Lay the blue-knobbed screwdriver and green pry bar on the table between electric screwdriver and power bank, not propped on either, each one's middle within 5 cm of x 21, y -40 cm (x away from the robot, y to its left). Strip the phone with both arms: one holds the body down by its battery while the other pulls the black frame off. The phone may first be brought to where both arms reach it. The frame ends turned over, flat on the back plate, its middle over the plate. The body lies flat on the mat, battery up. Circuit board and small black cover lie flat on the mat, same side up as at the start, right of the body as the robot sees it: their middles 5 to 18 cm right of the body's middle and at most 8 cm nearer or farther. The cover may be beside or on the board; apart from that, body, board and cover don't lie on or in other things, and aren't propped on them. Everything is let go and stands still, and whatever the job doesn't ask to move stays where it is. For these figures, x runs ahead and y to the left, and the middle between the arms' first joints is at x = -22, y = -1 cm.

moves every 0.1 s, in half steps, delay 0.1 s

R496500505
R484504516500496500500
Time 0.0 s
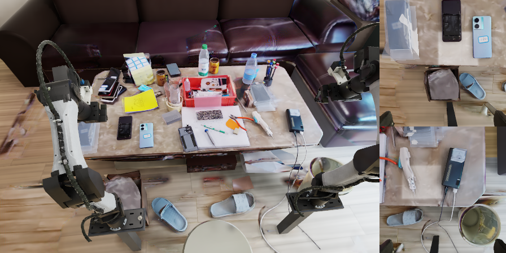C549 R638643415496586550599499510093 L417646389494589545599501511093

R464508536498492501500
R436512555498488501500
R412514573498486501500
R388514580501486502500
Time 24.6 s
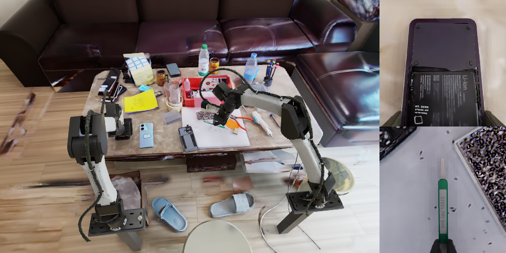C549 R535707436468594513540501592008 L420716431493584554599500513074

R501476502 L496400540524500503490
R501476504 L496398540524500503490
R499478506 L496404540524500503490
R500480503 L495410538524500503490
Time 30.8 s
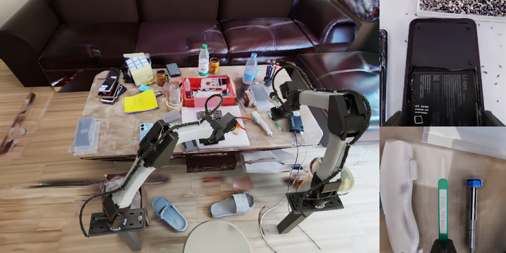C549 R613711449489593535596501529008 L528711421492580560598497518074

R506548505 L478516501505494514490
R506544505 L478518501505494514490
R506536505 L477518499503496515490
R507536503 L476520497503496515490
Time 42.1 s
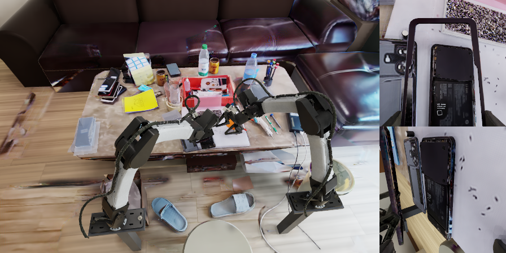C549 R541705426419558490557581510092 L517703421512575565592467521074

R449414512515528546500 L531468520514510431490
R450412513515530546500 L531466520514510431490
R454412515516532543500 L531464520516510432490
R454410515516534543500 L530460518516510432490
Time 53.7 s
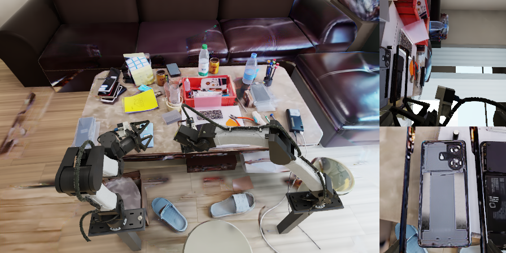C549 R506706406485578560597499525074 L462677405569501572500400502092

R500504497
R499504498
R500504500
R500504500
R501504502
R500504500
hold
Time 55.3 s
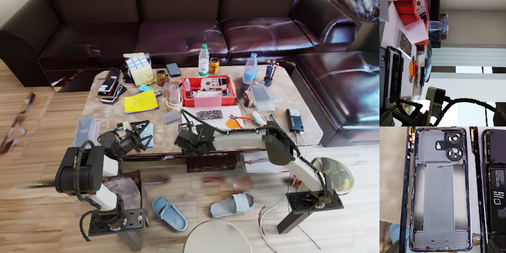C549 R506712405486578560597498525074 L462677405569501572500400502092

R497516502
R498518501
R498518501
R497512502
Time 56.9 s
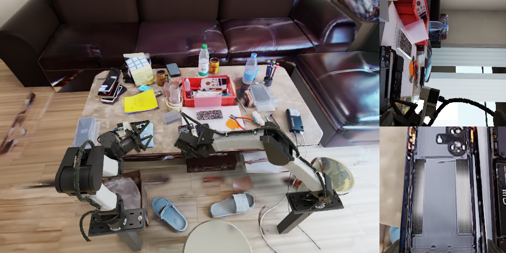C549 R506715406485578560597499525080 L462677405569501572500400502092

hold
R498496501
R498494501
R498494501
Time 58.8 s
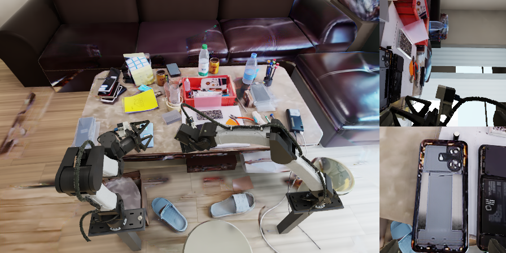C549 R509705408484580558594495533083 L462677405569501572500400502092

R512470541499444506500
R498468538501440509500
R493466535501436512480
R495466531501436512480
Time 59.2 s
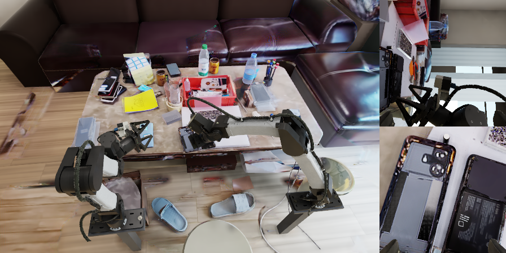C549 R516707415475583550584493554074 L462677405569501572500400502092

R498464531501434512489
R498464531504434512500
R498464528504434512500
R501466526504434512500
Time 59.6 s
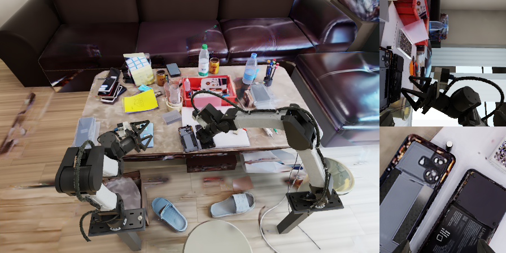C549 R519707421464584540570495572063 L462677405569501572500400502092

R502466523503434510500
R505468521503432510500
R505468521503432510500
R505470521501432509500
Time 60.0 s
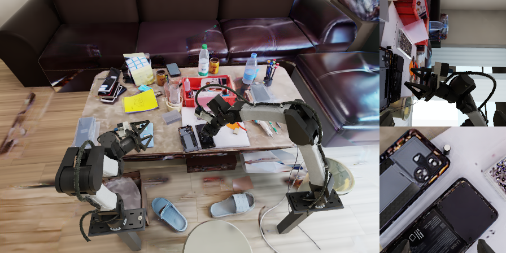C549 R523707428455585529549496587063 L462677405569501572500400502092

R505478521500432507500
R512496516497432502500
R516512506494436499500
R518516497492442499500
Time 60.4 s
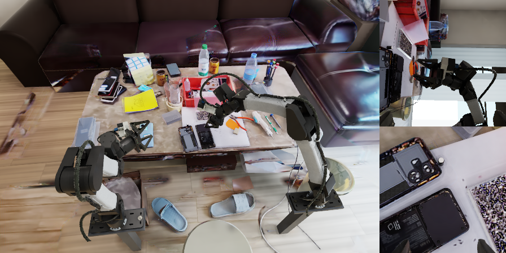C549 R526703437447583516520494598063 L462677405569501572500400502092

R513510491493448500500
R506504484492460503500
R504502482492466503500
R506504484492470503500
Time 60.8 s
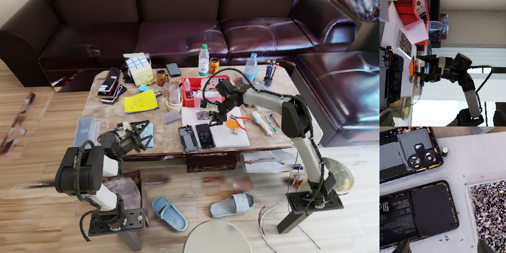C549 R528704439447584507504495600063 L462677405569501572500400502092

R506504491492472503500
R509504496491472504500
R511504495491472504500
R507504490491476504500
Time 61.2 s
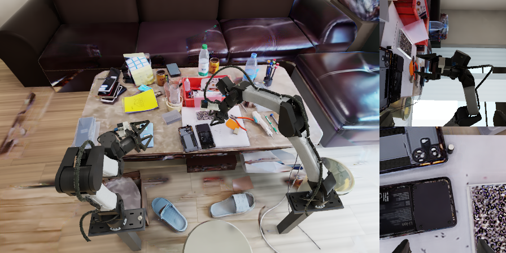C549 R530704441447585501493495600063 L462677405569501572500400502092

R504504482490482503500
R499504478491486504500
R497502478491490504500
R496502481492492506500
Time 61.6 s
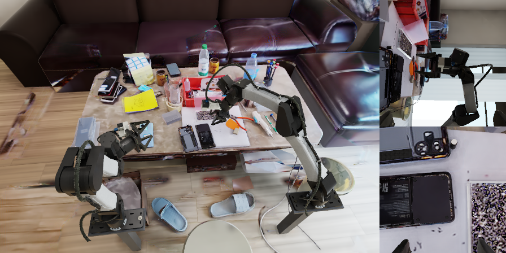C549 R531705441448585497487495599063 L462677405569501572500400502092

R494500482492494506500
R493500483492494506500
R495502486492496506500
R497502490493496505500
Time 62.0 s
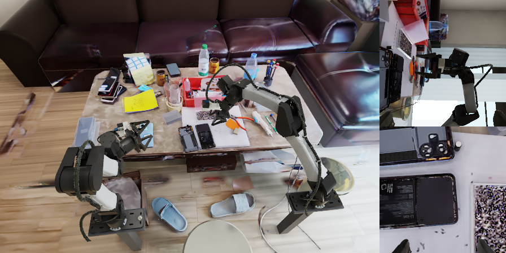C549 R531704440447585495485497599063 L462677405569501572500400502092

R500504493
R502506496
R504506499
R504504502
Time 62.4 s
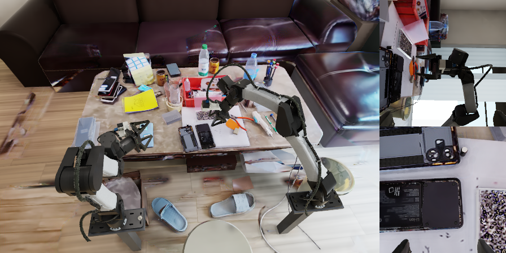C549 R530704439445583492484499599063 L462677405569501572500400502092

R502504503
R501504502
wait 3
R485514496
R467526492500498503500
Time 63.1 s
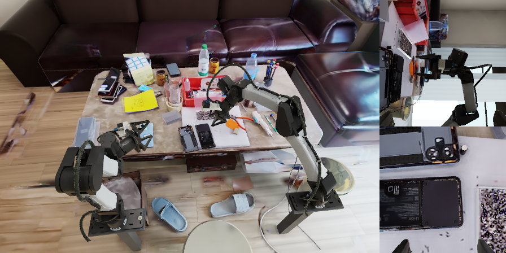C549 R530704439445583492484499599063 L462677405569501572500400502092

R453536489
R442538487502496506500
R446528490503496508500
R456516497504498509500
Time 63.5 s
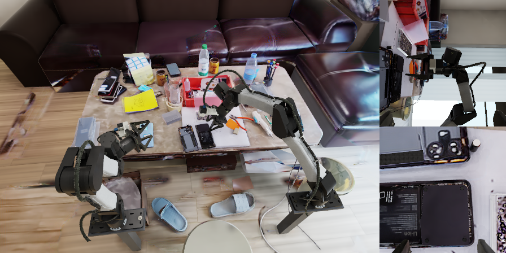C549 R526714436447584488481502598063 L462677405569501572500400502092

R469506505505500511500
R481514504505502507500
R486512500
R491512501
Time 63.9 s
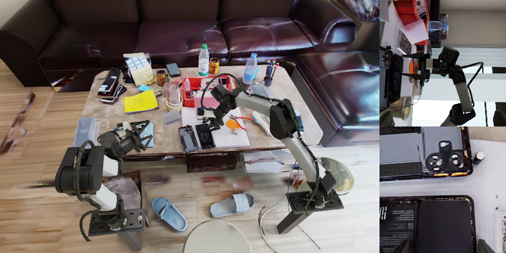C549 R523715437442581488481500598063 L462677405569501572500400502092

R496512501
R498512501504502495500
R498512501504502495500
R500512503505502494500
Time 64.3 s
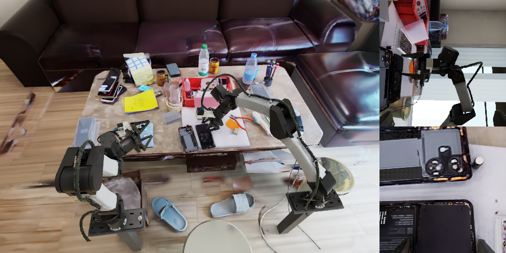C549 R522715437441580488481500598063 L462677405569501572500400502092

R500510503505502494460
R500510503505502494460
R501510502504502495460
R503510500504502495460
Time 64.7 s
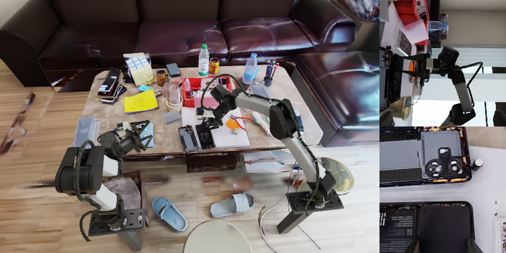C549 R522715437441580489481500598046 L462677405569501572500400502092

R501500502504502495460
R500490503504502495490
R500468503504502495490
R500448503504502495490
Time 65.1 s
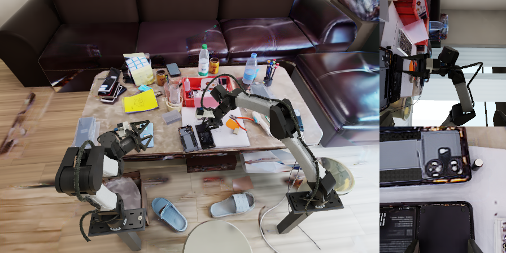C549 R522714437442581489481499598046 L462677405569501572500400502092

R500432503
R498420501
R499438496
R501462492
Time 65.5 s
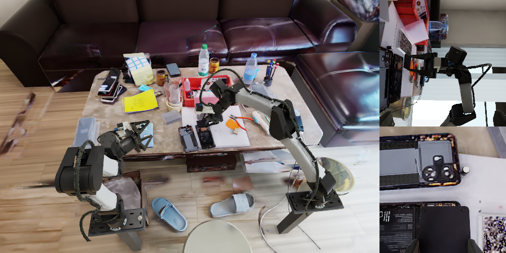C549 R522705439443582493482496598046 L462677405569501572500400502092

R503482490493500500490
R500482493
R495478496
R494474499
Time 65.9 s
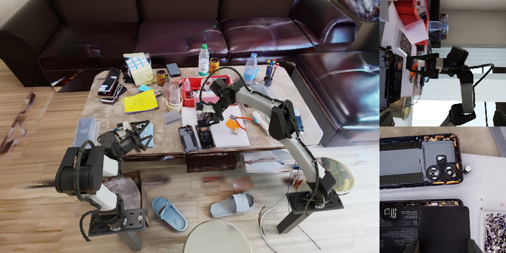C549 R523706438445583491482499598046 L462677405569501572500400502092

R493474500499500506490
R494482499
R497494495
R499502496
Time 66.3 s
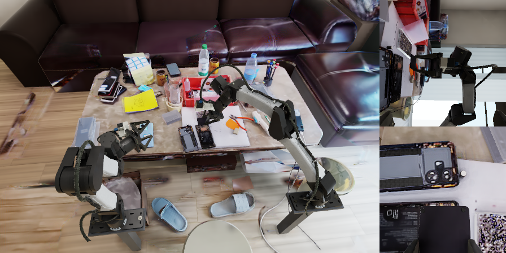C549 R522703438444582492482498598046 L462677405569501572500400502092

R498502497
hold
hold
hold
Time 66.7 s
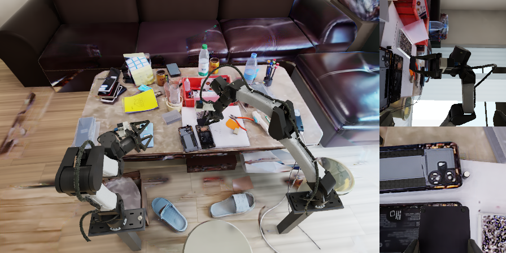C549 R522704437444582490482500598046 L462677405569501572500400502092

R500496503
R500496503
R500496503
R500496503
R500496503
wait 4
R523500484503502500490
R544500469502504499490
R563492455503508500490
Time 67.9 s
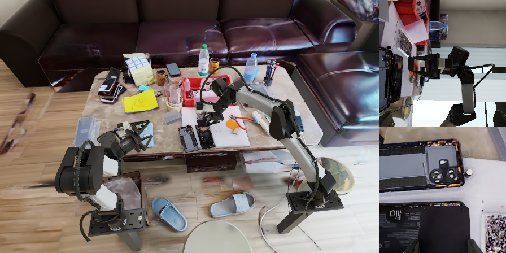C549 R526709432448584486482506598046 L462677405569501572500400502092

R553458472513508508490
R550446481520510510490
R554456483519512509490
R561472476516512506490
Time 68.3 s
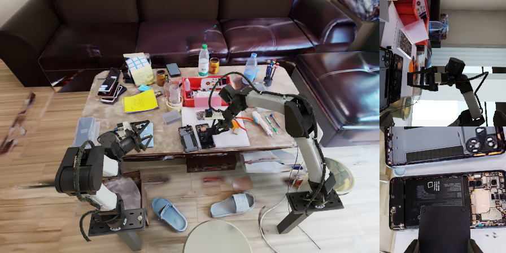C549 R536706424446583488485505599046 L462677405569501572500400502092

R565482473514512502490
R556496479514512502490
R545504487514510502490
R530506498511508502490
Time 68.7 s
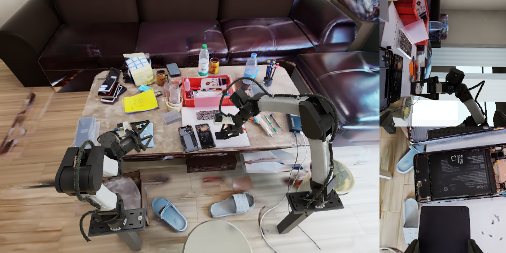C549 R545707417446584491489504599046 L462677405569501572500400502092

R517512507511506502490
R509512513511506502490
R508516511511504502490
R507516510510504500490
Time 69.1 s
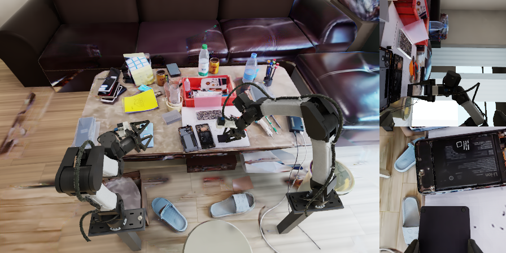C549 R547711417445583493490502599046 L462677405569501572500400502092

R507516510507504500490
R507512510506504498490
R507516507506504498490
R511522505505504497490
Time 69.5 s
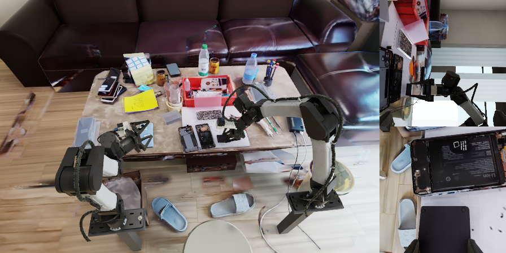C549 R546712418444582495490500600046 L462677405569501572500400502092

R511530502502504496490
R512528503502504496490
R512524503502504496490
R513522501501504494490
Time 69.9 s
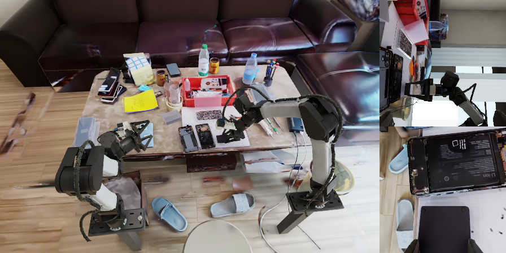C549 R546713418443582495490499600046 L462677405569501572500400502092

R513518501501504494490
R513518501501504494490
R513518501501504494490
R511516502
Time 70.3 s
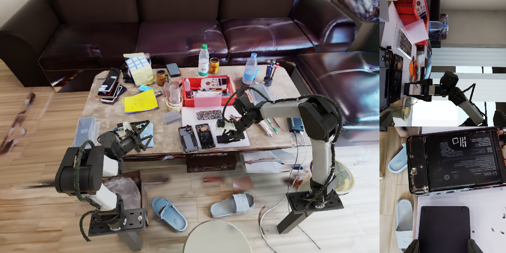C549 R547714418444583496491499600046 L462677405569501572500400502092

R507508503500502497514
R503504505502500499512
R501502502502500499511
hold
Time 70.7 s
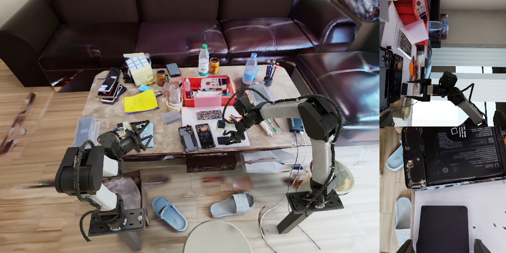C549 R548715418445583497492498600057 L462677405569501572500400502092

hold
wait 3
R500476497
R500454497
R496426501498502501500
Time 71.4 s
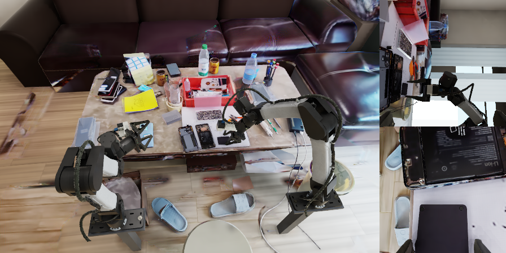C549 R548716418446584497492499600057 L462677405569501572500400502092

R487396507
R478400513505520507500
R475420513505536507500
R471452511503548505500
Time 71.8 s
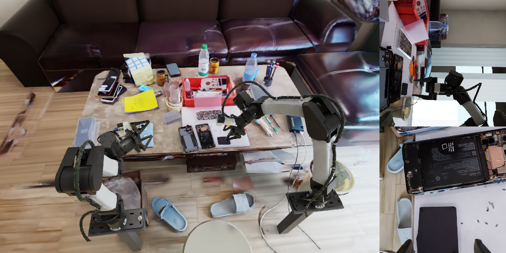C549 R546706420445584501499499600057 L462677405569501572500400502092

R464472516503554505500
R460478523505558507500
R459472532507562510500
R456468539508562511469
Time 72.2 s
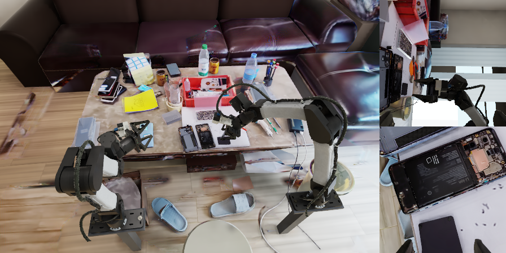C549 R542707420448585511520499598057 L462677405569501572500400502092

R456470539508564511469
R456474539508564511483
R455476540510564510500
R454478543510564510500
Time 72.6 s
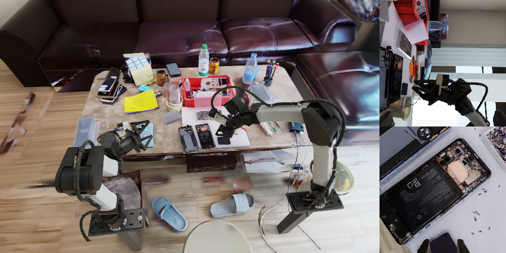C549 R537706422452584527546498589026 L462677405569501572500400502092

R454476545511564512500
R454472545511564512500
R455474544511564512500
R459476542510564510500
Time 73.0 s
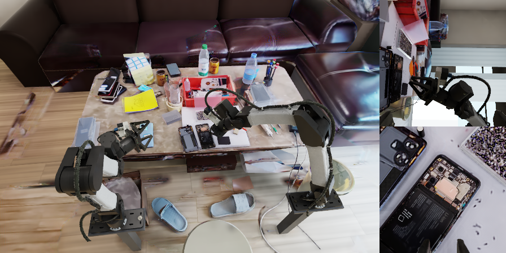C549 R529707427461582543571497570026 L462677405569501572500400502092

R467480536509566509500
R473484531506562505500
R481484526506556505500
R488486521505548504500
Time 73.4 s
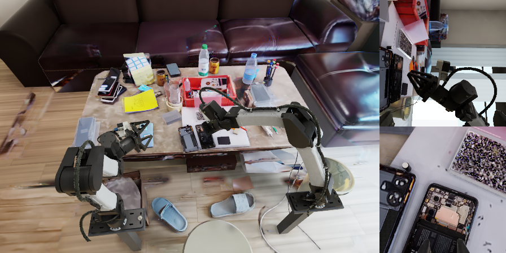C549 R522707431472580554588499548026 L462677405569501572500400502092

R499486516504536502500
R498486514506532501500
R495486511506530501500
R488484511506530501500
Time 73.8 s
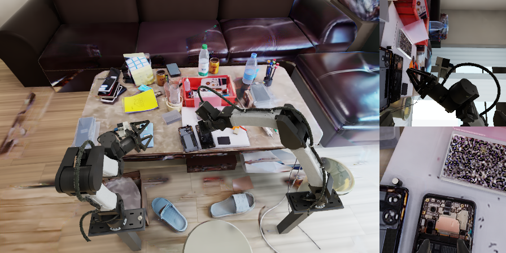C549 R521707433479579557593499536026 L462677405569501572500400502092

R485486510506530501500
R491486509506526501500
R502488506504518499500
R507488503505512497500
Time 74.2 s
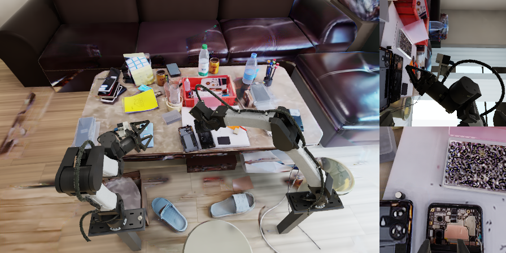C549 R518707434484579559597501525026 L462677405569501572500400502092

R505484504506508498500
R501482504507506500500
R499482506507504500500
R498484504506504501500
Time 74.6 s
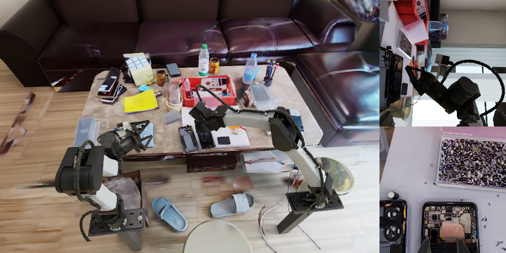C549 R519707434487579560598499521026 L462677405569501572500400502092

R497486502
R498492501
hold
hold
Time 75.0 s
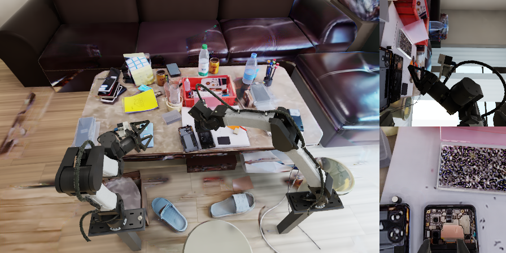C549 R519705434488577562598499520026 L462677405569501572500400502093

hold
hold
R489518513497500500500
R479538525494500499500
R478552528493500497500
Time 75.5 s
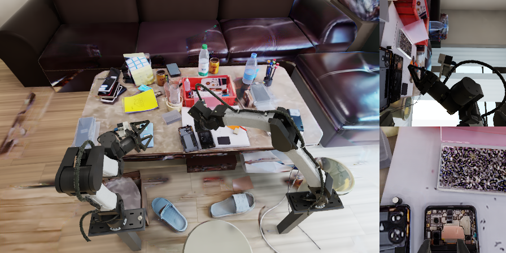C549 R516706436487577563598500520026 L462677405569501572500400502093

R490564520491500494500
R504558509491498494500
R509544506493498500500
R508526504
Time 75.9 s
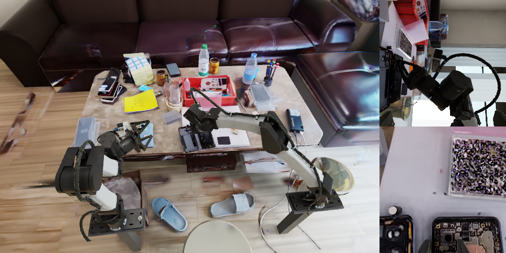C549 R515714438490579561598497520026 L462677405569501572500400502093

R505518504
R506514501494498502500
R506514498493498500500
R509514499493498500500
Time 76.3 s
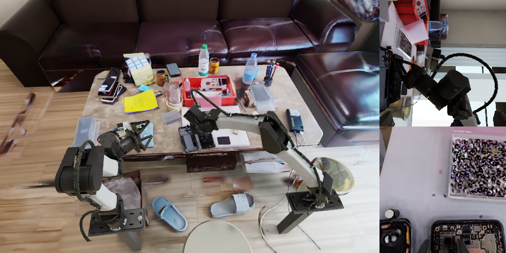C549 R514715438489578562598498519026 L462677405569501572500400502093

R509514499493498500500
R508514497493498500474
R508512497493498497474
R507514493493496497489
R506514491493496497489
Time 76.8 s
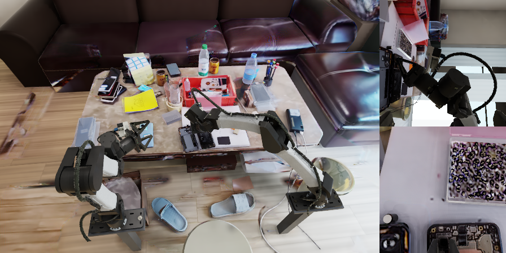C549 R515714439488578562598500519011 L462677405569501572500400502093

R505502494493496497489
R503492498494498495490
R503468500494498495490
R500446503
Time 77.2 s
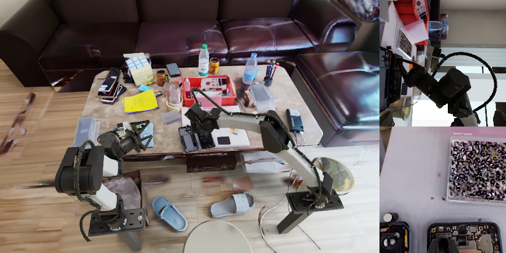C549 R515714439488579560598500520011 L462677405569501572500400502093

R497430510
R496416515
R499434516507502500490
R505462514506502498490
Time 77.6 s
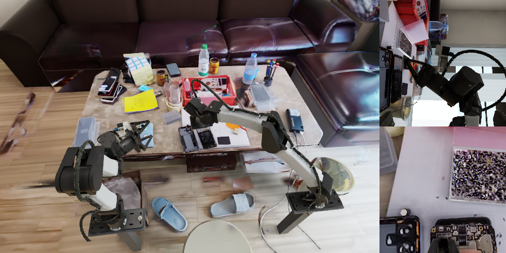C549 R513703439486580558598502521011 L462677405569501572500400502093

R510492507504502495490
R506494508505502497490
R500492510507502500490
R498490511507502500490
